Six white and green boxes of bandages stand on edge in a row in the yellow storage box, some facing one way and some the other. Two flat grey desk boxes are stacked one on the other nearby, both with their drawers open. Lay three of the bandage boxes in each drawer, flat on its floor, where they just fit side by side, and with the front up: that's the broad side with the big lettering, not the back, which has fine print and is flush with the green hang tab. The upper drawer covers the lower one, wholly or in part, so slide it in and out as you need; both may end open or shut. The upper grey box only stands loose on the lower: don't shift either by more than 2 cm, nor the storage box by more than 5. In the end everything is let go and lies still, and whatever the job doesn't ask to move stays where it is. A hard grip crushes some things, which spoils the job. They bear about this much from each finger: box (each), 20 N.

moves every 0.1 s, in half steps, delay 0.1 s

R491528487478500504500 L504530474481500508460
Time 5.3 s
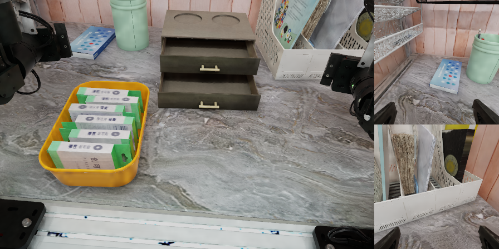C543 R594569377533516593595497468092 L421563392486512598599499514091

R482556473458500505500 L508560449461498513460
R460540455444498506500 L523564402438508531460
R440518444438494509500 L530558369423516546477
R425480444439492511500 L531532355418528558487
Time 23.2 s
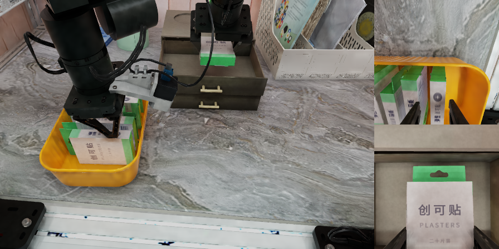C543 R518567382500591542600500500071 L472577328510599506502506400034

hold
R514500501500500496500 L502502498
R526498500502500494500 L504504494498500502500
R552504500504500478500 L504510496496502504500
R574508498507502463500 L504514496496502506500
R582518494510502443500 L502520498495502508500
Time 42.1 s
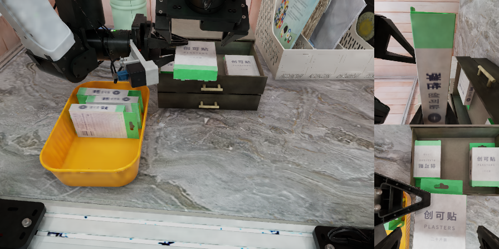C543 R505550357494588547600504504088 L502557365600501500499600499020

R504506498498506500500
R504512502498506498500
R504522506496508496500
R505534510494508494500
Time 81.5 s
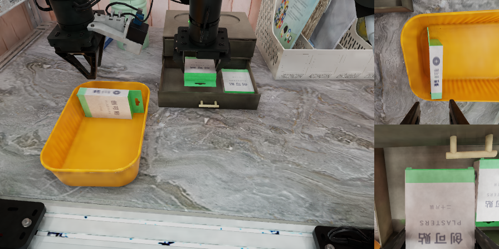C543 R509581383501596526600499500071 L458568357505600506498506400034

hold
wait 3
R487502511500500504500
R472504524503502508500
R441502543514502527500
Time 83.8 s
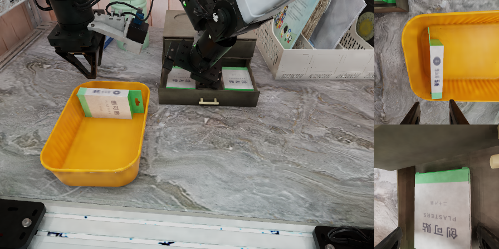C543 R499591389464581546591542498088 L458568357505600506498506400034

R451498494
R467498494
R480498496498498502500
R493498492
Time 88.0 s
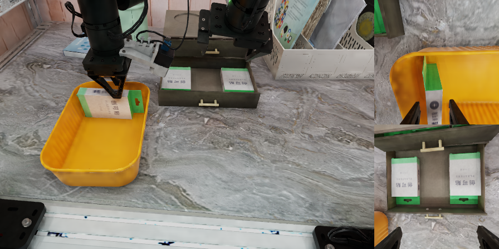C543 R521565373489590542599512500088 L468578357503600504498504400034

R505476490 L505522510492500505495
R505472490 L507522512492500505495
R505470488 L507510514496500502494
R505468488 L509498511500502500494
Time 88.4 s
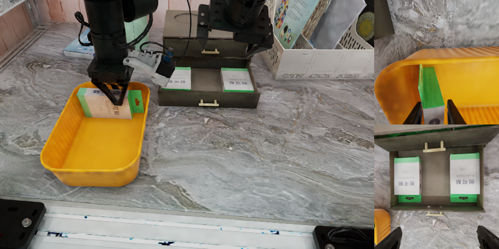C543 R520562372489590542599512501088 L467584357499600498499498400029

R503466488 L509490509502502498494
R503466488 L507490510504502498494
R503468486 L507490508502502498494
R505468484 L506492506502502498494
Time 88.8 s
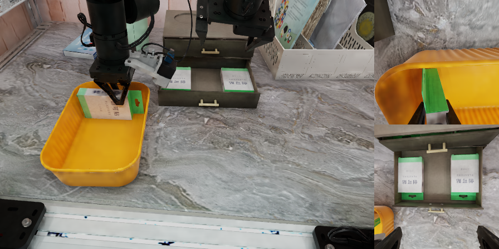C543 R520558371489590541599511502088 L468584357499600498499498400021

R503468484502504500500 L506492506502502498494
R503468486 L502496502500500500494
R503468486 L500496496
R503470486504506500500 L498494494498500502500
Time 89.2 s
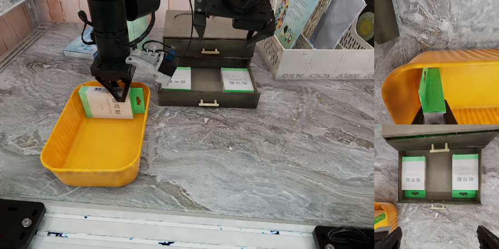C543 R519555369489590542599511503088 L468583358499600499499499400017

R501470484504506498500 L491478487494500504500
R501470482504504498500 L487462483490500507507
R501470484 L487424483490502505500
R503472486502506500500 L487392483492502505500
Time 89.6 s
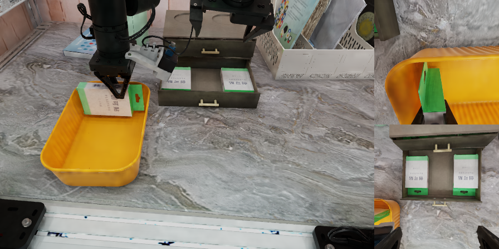C543 R517552367490590543600509504088 L468580358498600497499497400017

R503474484502506500500 L491382487496500502500
R501474484504506500500 L493384488498500500500
R501474482504504498500 L501408488497492490500
R501472484504504498500 L509428491496484480500
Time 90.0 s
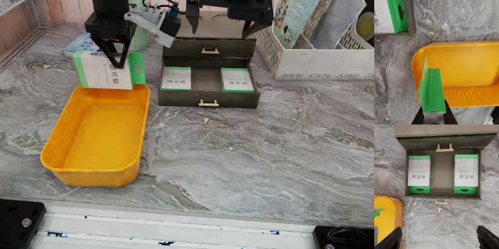C543 R515549365491589544600508504088 L470563360500600499499499400017

R501472484504506500500 L520444498492460452500
R501474484504506500500 L531448508491440429500
R499480484502506500500 L537454515483422409500
R497478484504506500500 L543466517474416398500
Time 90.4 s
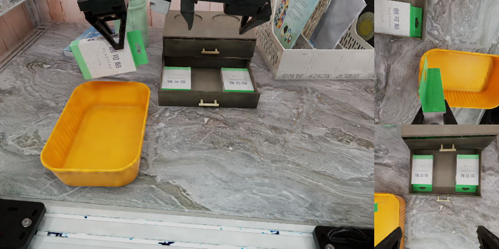C543 R514547363491589545600507505088 L470557362514599498513496401017

R495480486504506500500 L553476514460418393500
R493486486504506498500 L559474516449422390500
R491492489502506498500 L563462517441430388500
R489498491502506498500 L562450517439438386500
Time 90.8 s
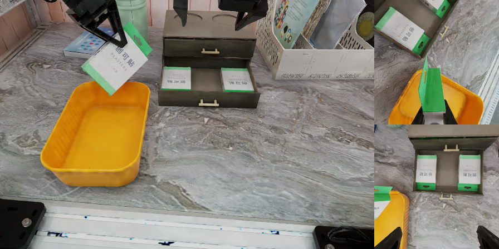C543 R511544360491588547600507506088 L472557364561579499551460424017

R489508493502506498500 L558434522435450385500
R488518495500506496500 L554422526435460383500
R488524499500506496500 L545414513437474388500
R486528501500506496500 L535412491440486394500
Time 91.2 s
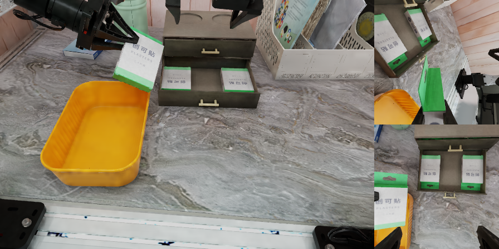C543 R508543358490587548599508507088 L478557367588547503544420460017

R486530503500506498500 L559434483447492408500
R486532503 L582460476447494416500
R490536503500506496500 L610498470451498436500
R492540503498506494500 L637534459452502454500
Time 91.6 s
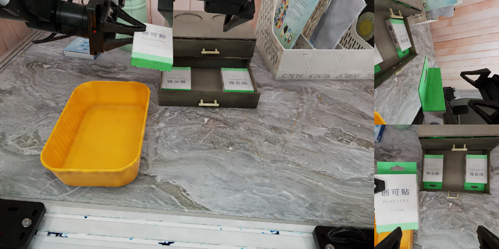C543 R505544358489587549599508507088 L483554371598517508519403483017

R496540502496504494500 L632528448461508461500
R500534502496504494500 L615508451473508468500
R504530502498504494500 L574482466488502475500
R504528502498504494500 L533460487502496480500
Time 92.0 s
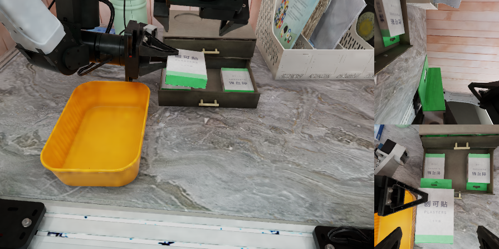C543 R504546358490587549599508507088 L498563366600510500510401503017

R504528502498504494500 L502454502511492483500
R504526500498504494500 L496466502511494489500
R506526500496504494500 L496476498509496491500
R504524500496504496500 L496484496508496493500
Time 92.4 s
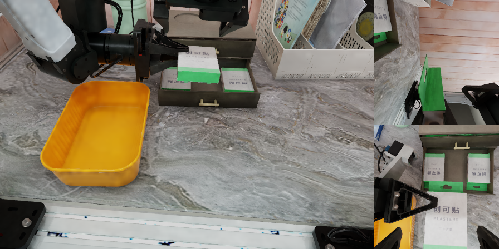C543 R504546358490587549599508507088 L503560364600503500503400505017

R504514502 L496486496508498495500
R502506502 L498488496506498496500
L498490498
L498494498
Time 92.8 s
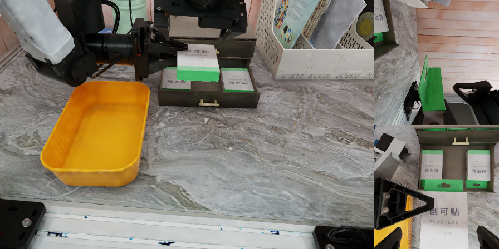C543 R505549358492588548600506505088 L502559364600501501501400503017

L500496500
hold
hold
hold
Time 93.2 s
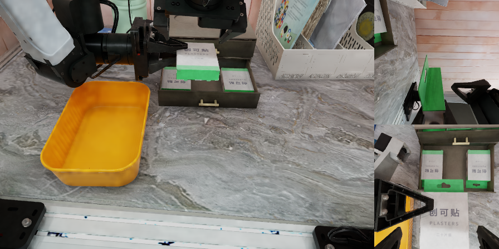C543 R504549358492588548600506505088 L502558364600500501500400502017

R508504495
R513508491498500498500
R513516489494500498500
R507512491492500501500
R502518496490500501500
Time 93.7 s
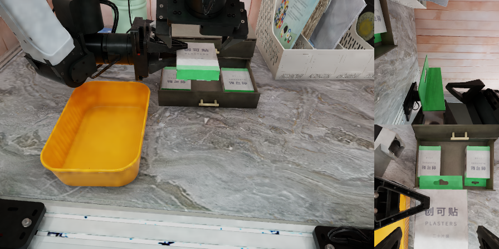C543 R505552357494589546600504505088 L502558364600500501500400502017

R498528496486500499500
R498536496486498497500
R498538494486498497500
R500526494488498499495
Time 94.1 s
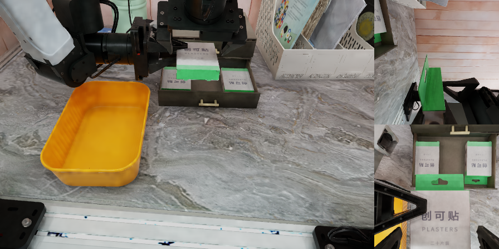C543 R506556358496590542600502504088 L502558364600500501500400502017

R500516494490498501495
R498510494492498501494
R498508494494498500494
R498506494496498500494
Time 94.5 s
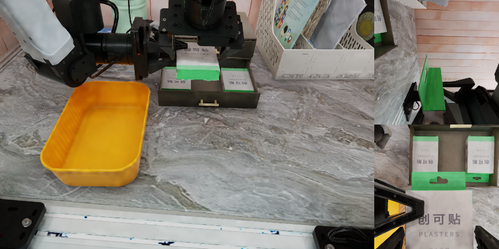C543 R506558358497592540600502504081 L502558364600500501500400502017

R498504494496498500494
R498502494496498500494
R498502494496498500494
R498502494496498500495
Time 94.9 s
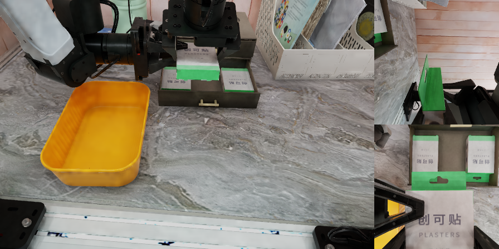C543 R506558357497592540600502504072 L502558364600500501500400503017

R500502494
R500502494
R500502496
R500502496
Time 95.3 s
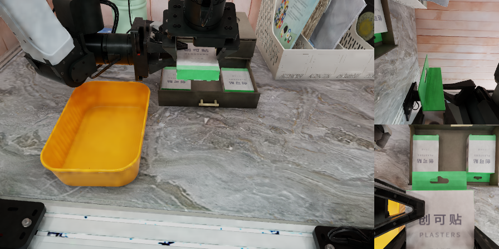C543 R506559357496592539600502504071 L502558364600501501500400503017

hold
L500496500502502500519
L498496500504502500518
L496496498504502500511
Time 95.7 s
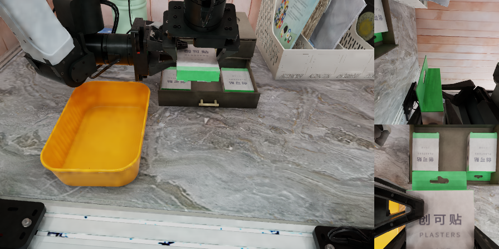C543 R506559357496592538600502504071 L502559364600501501501400503024

R500494504 L492498497
R500494504 L482498495502504500500
R500494504 L469498492
R500494504 L447500492
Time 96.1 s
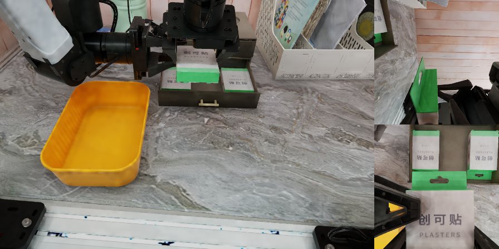C543 R506559357496593537600503504071 L501558364600500501500400502035

R500496504502498500500 L429502489
R503504518504496502500 L421500486500494500500
R502514532504494502500 L422496480500486500500
R511538563 L419496470498478500500
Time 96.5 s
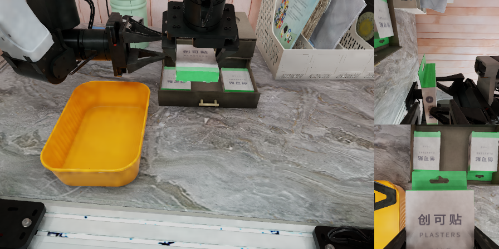C543 R506559357496593538600503505071 L490557365600500506500400501035

R521564589500498502500 L411494469496472500500
R526588606496500498500 L412498475494466500540
R527596610494500498500 L418500480494462500540
R514584599496498500500 L443506484492468501538
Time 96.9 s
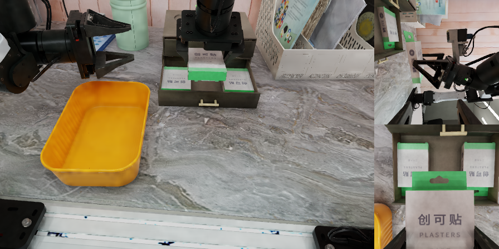C543 R512569370499594535600500502071 L476553361598499522499400498064

R499562592498500502500 L461514489488472501517
R484528577504500506500 L481520493488484501509
R479512560507498508500 L492524497486492501500
R483502533504498506500 L496526500486496501500
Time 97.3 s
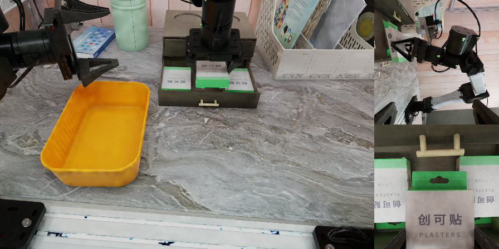C543 R516581383503595531600497499071 L470551359594498533499400496091

R488498521504498506500 L496526498486496501500
R487498513504498506500 L496524498488496501500
R491498509 L496524498488498501500
R491498511 L496524498490498501500
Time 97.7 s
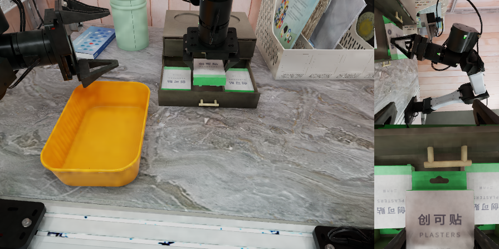C543 R515581385502595531600498500071 L470551359594498534499400497091

R491498511 L498520498490498501500
R493500509 L500518498492500501500
R494500506 L500512500
R496500504 L500508500
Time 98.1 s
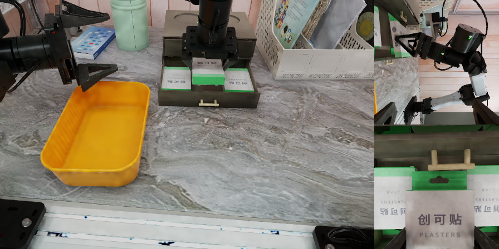C543 R514581386500595532600499500071 L469553359594500535500400501091

hold
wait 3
R495504508500500504500
R489508519503498510500
R484510527510498525500
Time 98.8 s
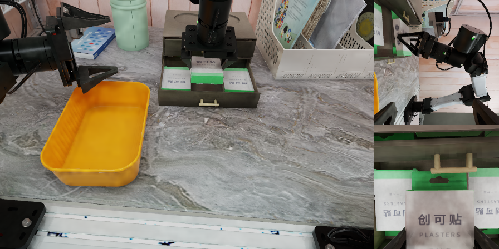C543 R513581387499594533600501500071 L469554359594500535500400502091

R482512531517498537500
R493520517517498539500
R499504510521500539500
R503482510522500526500
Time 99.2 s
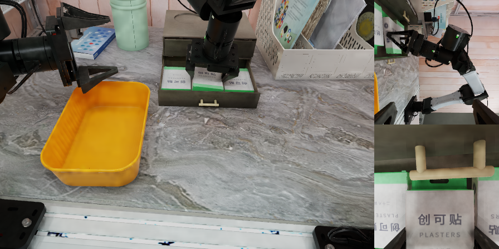C543 R514590388491594533600510499071 L469554359594500535500400502091

R512480505517502511507
R518488503509502489500
R524494498506504473500
R520496498505504463500
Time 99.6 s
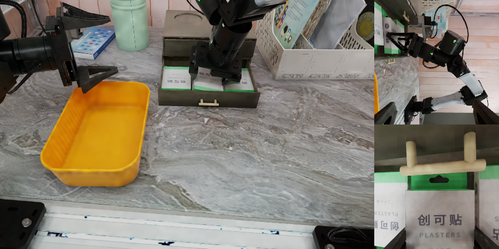C543 R515591388483591538598519500071 L469554359594500535500400502091

R520500500505504456500
R512506499503502462514
R506508496500500472511
R510502493498500480507
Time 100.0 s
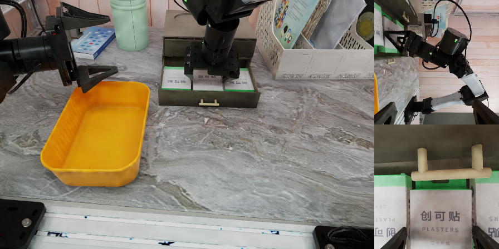C543 R514590389495591541600505501079 L469554359594500535500400502091

R516498495497502486500
R519484485497504486500
R524470474495504486500
R524432450497506486509
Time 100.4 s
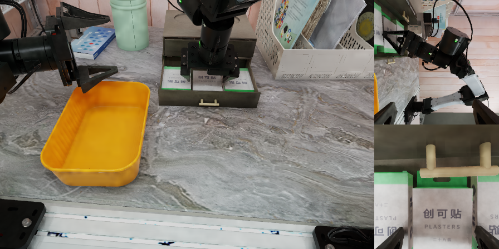C543 R515590388499592540600501501083 L469554359594500535500400502091

R517392433499506490509
R504366419504506498505
R494356420510506503500
R495386440512504505500
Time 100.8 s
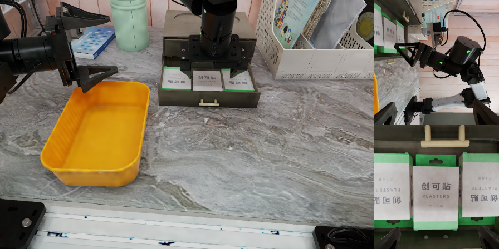C543 R515579379502593537600497502091 L469554359594500535500400502091

R497420458510504503500
R504454476506506502500
R509472485504506500500
R509474491504506500500
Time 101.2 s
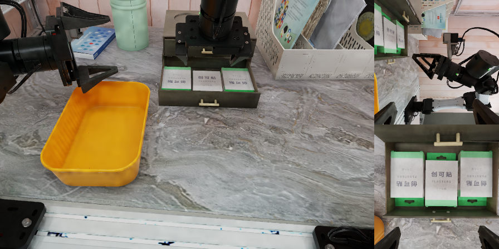C543 R513570373500591540600500502091 L469554359594500535500400502091

R508474493506504500500
R506474496506504500500
R506474496506504502500
R504474496506504502500
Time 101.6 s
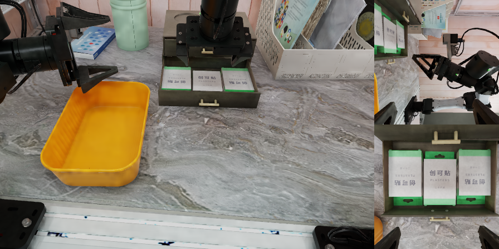C543 R514569373501592540600499501091 L469554359594500535500400502091

R502478498
R502490500
hold
hold
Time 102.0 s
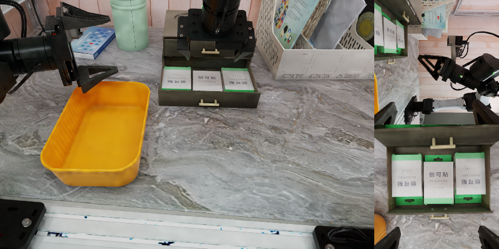C543 R514566372500590543600500500091 L469554359594500535500400502091

hold
hold
hold
hold
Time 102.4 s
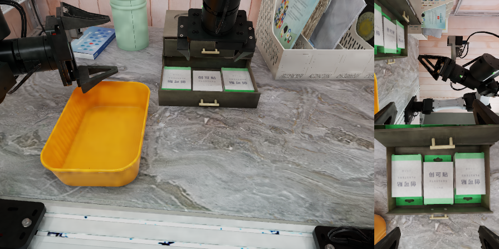C543 R514566372501590543600500500091 L469554359594500535500400502091

hold
hold
hold
hold
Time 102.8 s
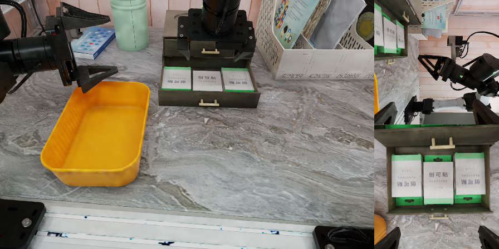C543 R514566372501590543600500500091 L469554359594500535500400502091

hold
hold
hold
hold
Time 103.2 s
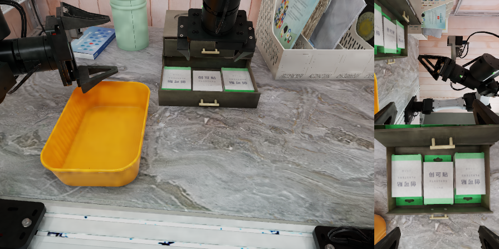C543 R514566372501590543600500500091 L469554359594500535500400502091

done
